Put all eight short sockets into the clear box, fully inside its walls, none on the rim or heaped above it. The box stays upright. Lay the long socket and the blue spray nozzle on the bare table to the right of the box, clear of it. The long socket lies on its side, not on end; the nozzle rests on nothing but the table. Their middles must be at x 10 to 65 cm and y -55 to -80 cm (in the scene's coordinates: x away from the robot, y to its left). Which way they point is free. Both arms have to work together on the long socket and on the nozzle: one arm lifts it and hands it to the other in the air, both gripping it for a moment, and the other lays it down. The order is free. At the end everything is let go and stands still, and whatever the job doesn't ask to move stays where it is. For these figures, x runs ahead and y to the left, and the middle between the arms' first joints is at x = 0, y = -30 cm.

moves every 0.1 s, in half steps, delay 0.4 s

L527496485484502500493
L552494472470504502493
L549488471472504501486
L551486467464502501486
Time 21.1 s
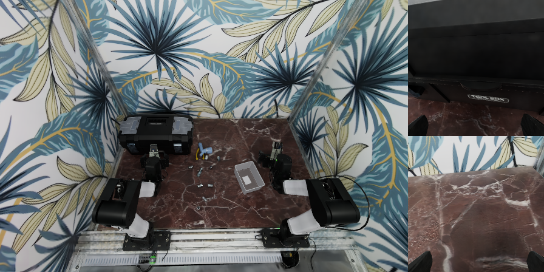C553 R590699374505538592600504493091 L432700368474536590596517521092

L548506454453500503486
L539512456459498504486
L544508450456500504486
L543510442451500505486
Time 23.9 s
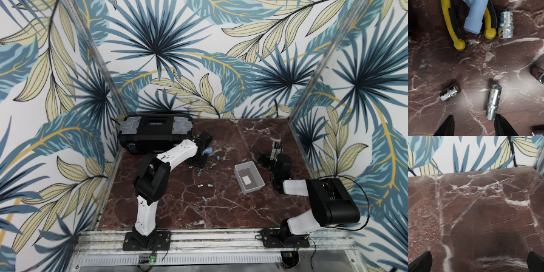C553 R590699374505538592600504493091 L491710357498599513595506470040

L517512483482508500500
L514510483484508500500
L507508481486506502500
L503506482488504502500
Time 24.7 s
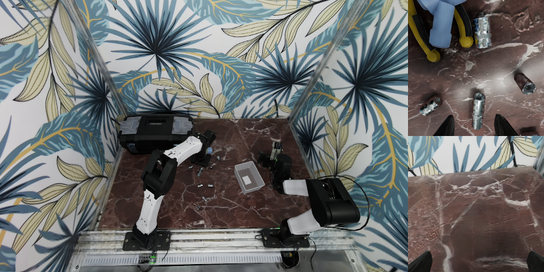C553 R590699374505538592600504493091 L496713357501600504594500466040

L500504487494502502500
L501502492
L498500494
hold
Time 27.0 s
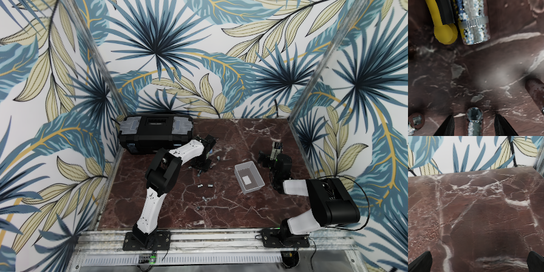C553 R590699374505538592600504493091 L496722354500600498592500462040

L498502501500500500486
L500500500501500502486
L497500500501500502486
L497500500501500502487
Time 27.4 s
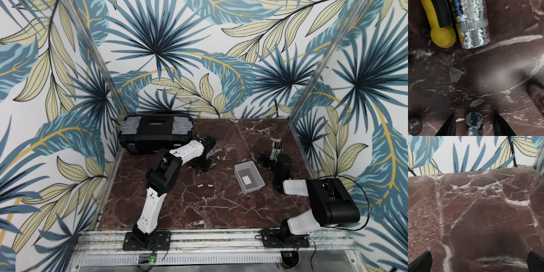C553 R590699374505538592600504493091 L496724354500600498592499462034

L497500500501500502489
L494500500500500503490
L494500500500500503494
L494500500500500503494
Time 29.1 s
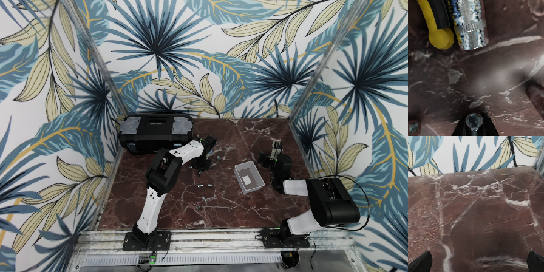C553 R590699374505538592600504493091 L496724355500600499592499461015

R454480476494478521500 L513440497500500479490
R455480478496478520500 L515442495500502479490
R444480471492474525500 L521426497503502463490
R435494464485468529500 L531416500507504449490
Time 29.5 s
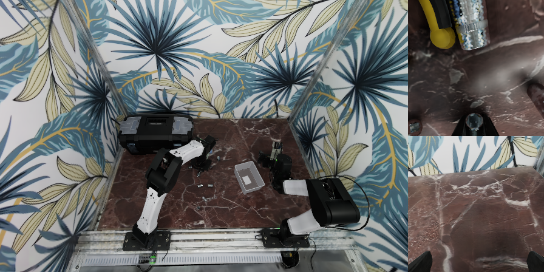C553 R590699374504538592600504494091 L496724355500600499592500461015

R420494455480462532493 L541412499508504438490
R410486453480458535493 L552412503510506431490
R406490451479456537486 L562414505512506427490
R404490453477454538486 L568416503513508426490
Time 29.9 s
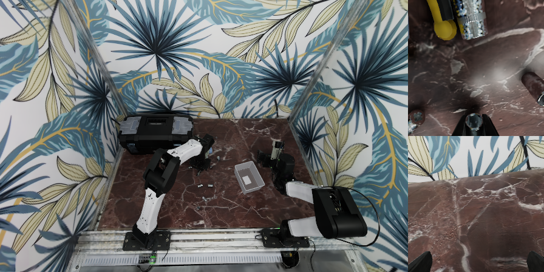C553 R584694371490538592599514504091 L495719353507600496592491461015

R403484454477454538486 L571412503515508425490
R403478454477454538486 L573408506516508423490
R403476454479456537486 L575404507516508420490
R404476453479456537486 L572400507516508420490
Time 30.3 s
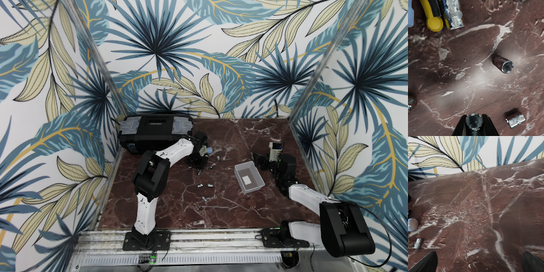C553 R573692365470541586594529519077 L498713352529596495588472462015

R405476450477456535486 L572396507518508419490
R406474451477456535487 L570392506519508421490
R409474452476456534492 L570388506521508419490
R409478452473456533500 L568384505521506419490
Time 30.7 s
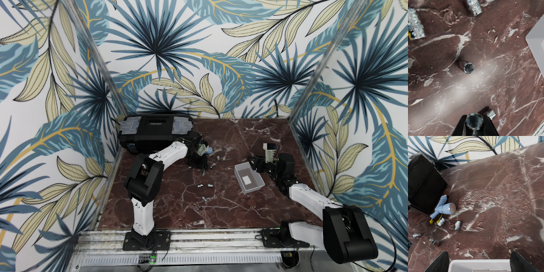C553 R559690358444542571580548534054 L505707350557582496575447461015

R416480454473458530500 L563382507520506422490
R424480457475462526500 L555382506522506427490
R436478465480468522500 L548384507522508434490
R455478475487476516500 L536394506521510448490
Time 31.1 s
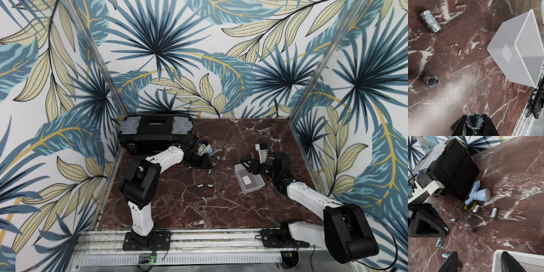C553 R547688352427539557566562542041 L511702349575566498560431460015

R462480480490480513500 L531398502521510453490
R467482483492482512500 L527406498522510458490
R466482484492482512500 L523416493519510460490
R470482486495484512500 L522420492519510463490
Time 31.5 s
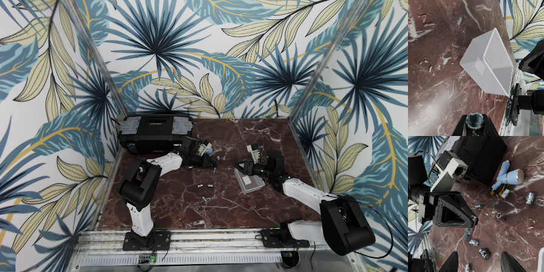C553 R536687346414535538550575544041 L517697350590545501541418460015

R471480488496484511500 L519420492518510466490
R472480489498486510500 L518426490518510469490
R472480489498486510500 L517432489517510470490
R474480491498486510500 L517436486516512473490
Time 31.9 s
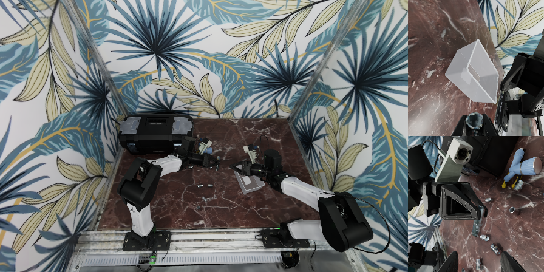C553 R533686344411533532545579543041 L519693351594535503533415459015

R479482494499488508500 L515442484516512476490
R485482497501492507500 L513450484514512480490
R487484498502494506500 L510458481513512484490
R487484498504494505500 L509462482512512487490
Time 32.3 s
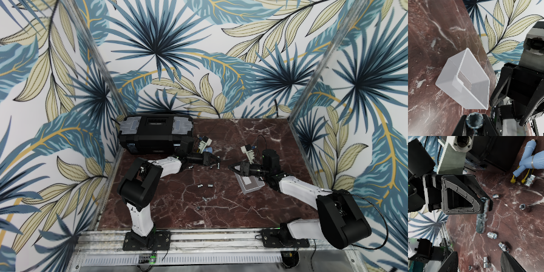C553 R530686342409531527540581542041 L521689352596527505527414458015

R490486498503494503500 L509464479512512487490
R490488498503494503500 L507466484511510488490
R492490499503494503500 L505470490511508491490
R494494500 L503472497510504494490
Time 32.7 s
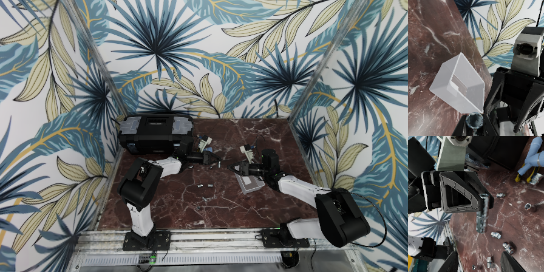C553 R529685342408530525538582542041 L521686352597523505523413456015

L502478499509502495490
L501482502507500496490
L500486503
L498492501
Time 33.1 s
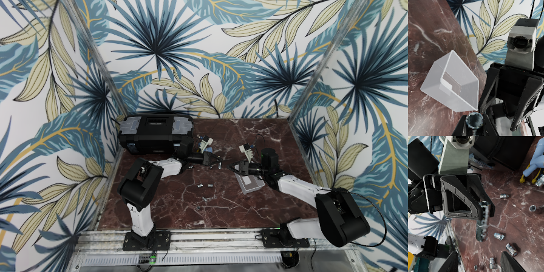C553 R528684342407529523536582544041 L522685350598520501518413454015

hold
hold
hold
hold
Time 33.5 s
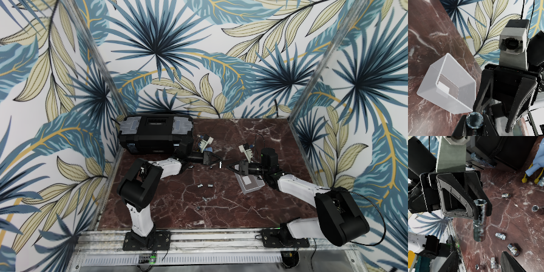C553 R528683342407528522535583544041 L523682350598518501516414451015

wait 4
R484506503
R470508507500502497500
R461510510
R469504513502508499500
R477502517500510500500
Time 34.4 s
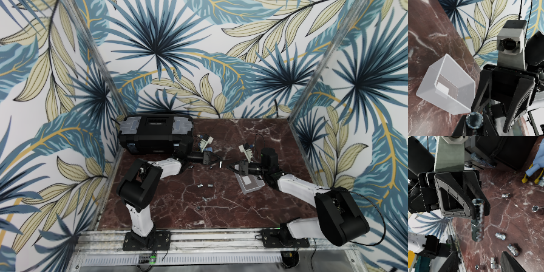C553 R527684342407528522535582544041 L523682350598517501516415450015

R483502517500510500500
R485504516500508500500
R486502514498506501500
R485502513498506501500
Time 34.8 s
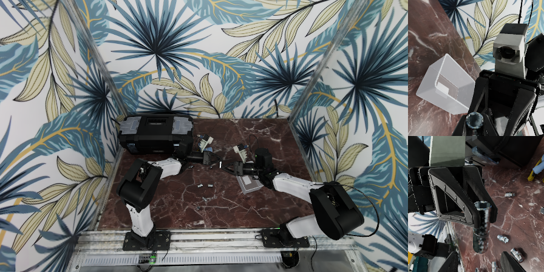C553 R522685341406529520535582546041 L523682350598517501516415450015

R485500513498506501500
R488500510498506501500
R493500511498506501500
R498498510498506501500
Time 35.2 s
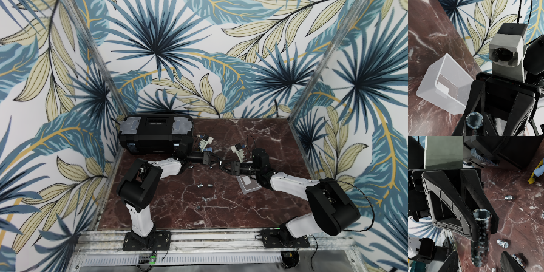C553 R519686343407529521536581546041 L522682350598517501516415450015

R499498508498506501500
R500498506
R500498506497506500493
R501500504497504500493
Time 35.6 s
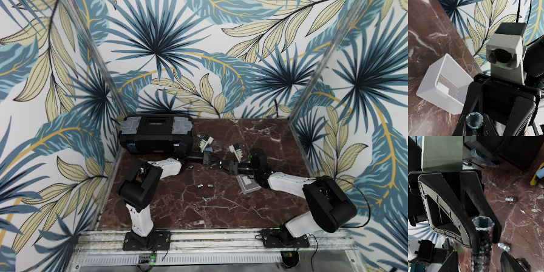C553 R517687343407529521536581546041 L522682350598517501516415450015

R500500503497502500486
R501500502500502500486
R500500500500500500486
R500500500500500500487
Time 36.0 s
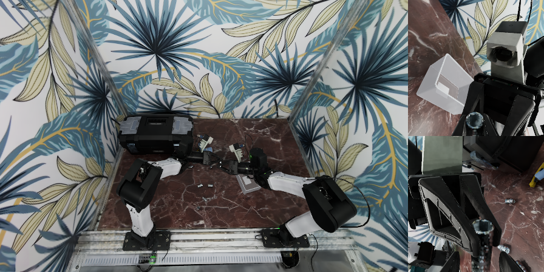C553 R517686344407529523537582545035 L522682350598518501516415451015

R502500499500500500489
R500500497500500500490
R500500497500498500494
R500500497500498500494
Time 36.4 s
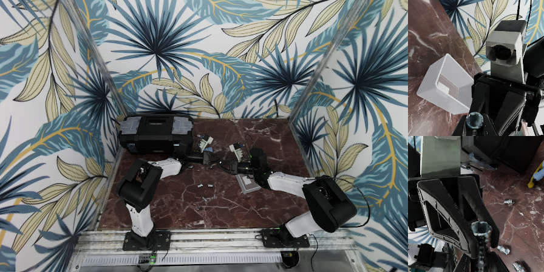C553 R517686344407529524537582544018 L522682350598518501516415451015

R500500497500500500494
hold
hold
hold
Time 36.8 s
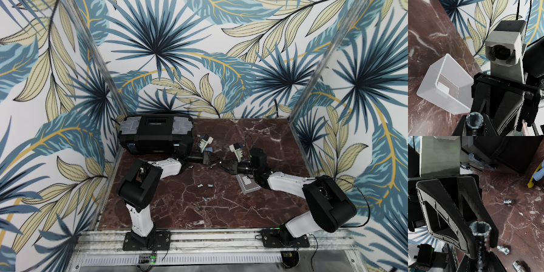C553 R517686344407529524537582544016 L522682350598518501516415451015

L501500502500500500514
L501500502500500500512
L500500500500500500509
hold
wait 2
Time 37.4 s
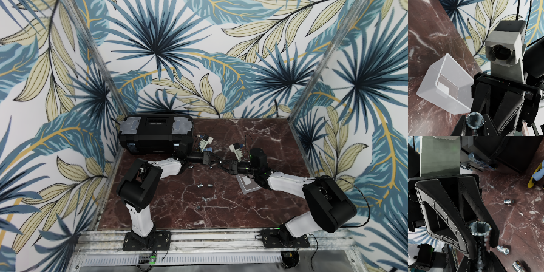C553 R517686344407529524537582544016 L522682350598518501516415451021

R532502504499500493490 L486508512505500506500
R562502508498498486490 L470514523510500512500
R573504509500498482490 L465516527513500515500
R578508515501494473490 L468516530519500523500
R574516516499490464490 L478520524525502529500
R559520510496488467490 L487516516523502527500
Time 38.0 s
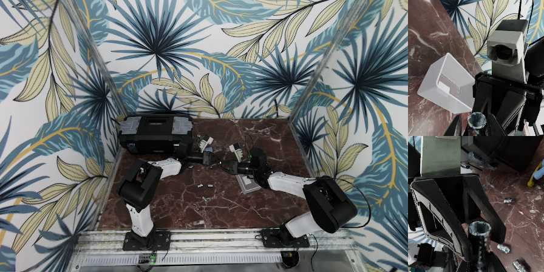C553 R519687344408531524538582543016 L522683350598519501517415450026

R565530508493488464490 L487522519524504532531
R572544504489486459490 L487526519525504536531
R562542505487488464490 L490520519523504530517
R570544508488490461490 L489528518523506533500
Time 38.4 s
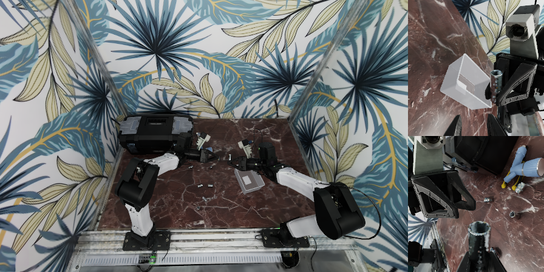C553 R531686349413541527549575543016 L517685355596529504526422443026

R576546506486490456490 L487538519521506537500
R566540504487490464490 L491534518517506533500
R575540507488490461490 L493542519517508535500
R579544506485490458490 L493552516517510541500
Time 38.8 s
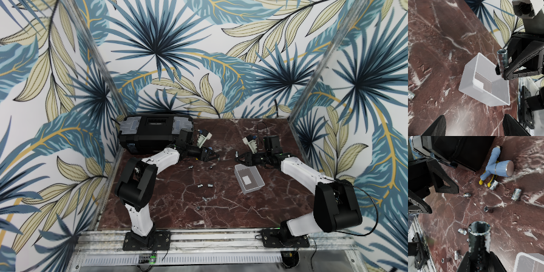C553 R541688354420555524560567544016 L516687359591541508535434433057

R568536505487490464490 L495548512514508535500
R575538507486490462490 L493546514514510538500
R580540505483488459490 L490548516515512540500
R569536504485490463490 L493542519513510534500
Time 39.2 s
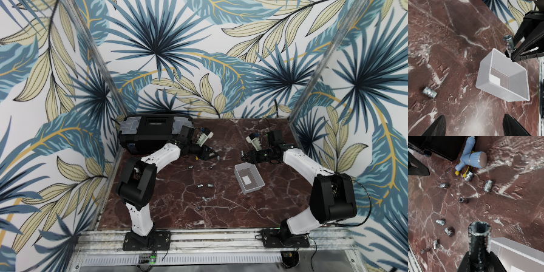C553 R551692357431569521570556545016 L514688362584553512543449426057

R575540505483490462490 L490544516513512536500
R578544502482490460490 L489548515512514542500
R569538501481492466490 L493542514510512536500
R576544503482492463490 L492544515510514539500
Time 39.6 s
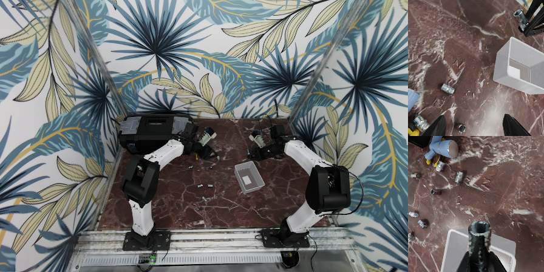C553 R562696364447582519579541546016 L513692366573566515547466419057

R579548504481490459490 L488548513509516542500
R568544503481490466490 L489542515508514538500
R572550502480492464490 L486544512508516540500
R578554499479492460490 L486546512508516543500
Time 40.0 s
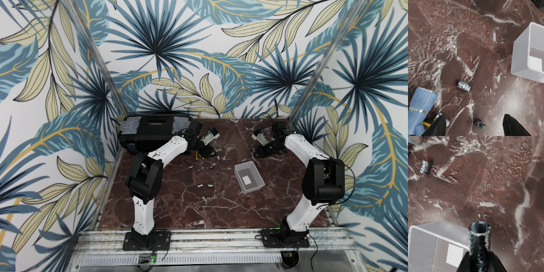C553 R572701367461591515584528547016 L512695369563576517547481414057

R568546500481492466490 L489542512506514537500
R572550502479492463490 L486546512504516539500
R575550502479492463490 L483548511504516541500
R568544500479492466490 L485542510503516537500
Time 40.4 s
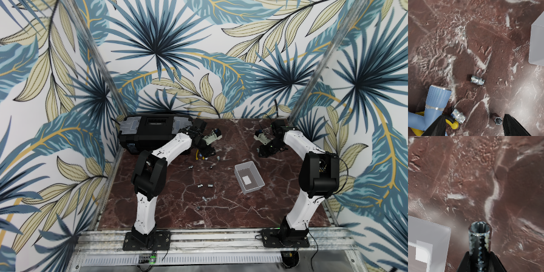C553 R581706371478597511586514549016 L511698373550584520543495410057

R551534488481494477490 L485546510502518543500
R533520480483496486490 L483548511502520548500
R520510478485496492490 L483550517499518543500
R516508479486498496490 L480554514496514532500
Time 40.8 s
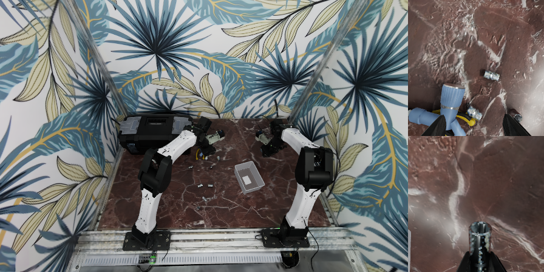C553 R589712374493599507586503550016 L510701376539590521538506408057

R513510478486498499490 L477552509492508525500
R510508478486498499490 L480546507491506518500
R509510479486498499490 L485538507493504514500
R504510483489500499490 L487536506493504511500
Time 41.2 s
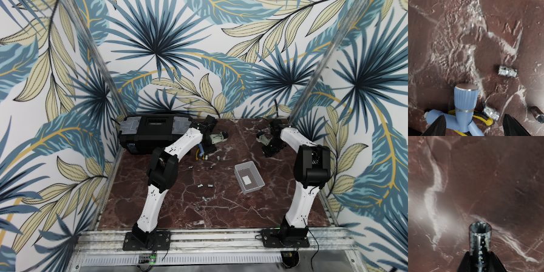C553 R593714375500600506586497551016 L510704381525594523528516405057

R502506487493500501490 L487534509493502511500
R500502494 L487536509493502511500
L485536507492500509500
L486534502494500508500
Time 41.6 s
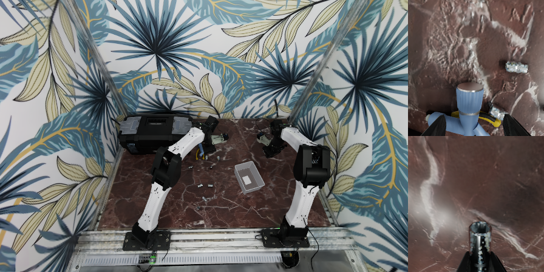C553 R594715373501600502585499552016 L509708383519596522523518404057

L487530498492500506500
L489528496492500506500
L489526496492500506500
L489526496492500506500
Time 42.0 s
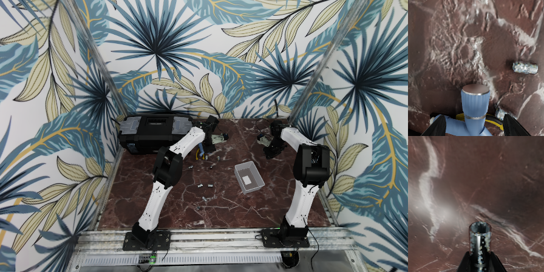C553 R595715372501600499585500552016 L508709385518596523522519404057

L492526497494500505500
L492524497493500504500
L493516495
L497506497
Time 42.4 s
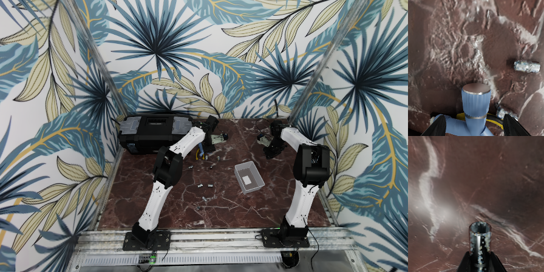C553 R595715372501600499585500552016 L508709385517596522521519404057

hold
L503496500
hold
hold
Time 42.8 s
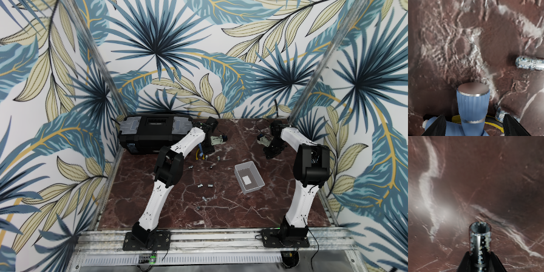C553 R595715372501600499585500552016 L506713384514597519521516404057

hold
R500516500 L504512505
R500530500 L506522510502498499500
R499536498 L506526510
R498544491 L508530512
R499544490 L509526513
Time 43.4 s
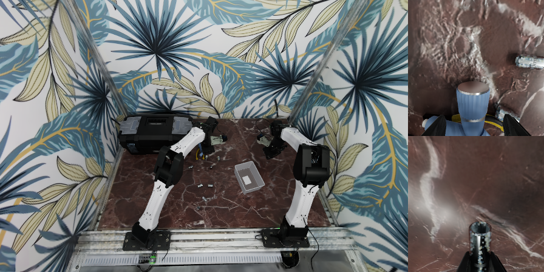C553 R594715372500600500585500552015 L506713384514597519521516404057

R499538490 L508522512
R499532490 L506522510
R499528490 L508520509
R500524487 L508516509
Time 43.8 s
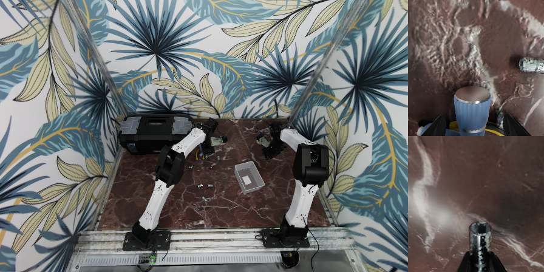C553 R594719373500600501585499552015 L507716385514597519521516404057

R500522487 L506516508
R500518487494500500490 L506518508
R501518486494500500490 L506518508
R500516484494500500490 L505520506
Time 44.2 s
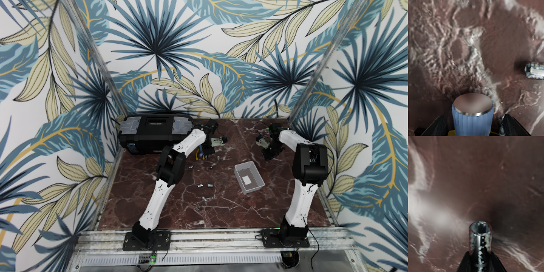C553 R594721374500600502585499552015 L507719386514597519521516404057

R501516486494500500490 L504516505
R500514487 L504508505
R501508492 L504506505
R500504494 L504506502
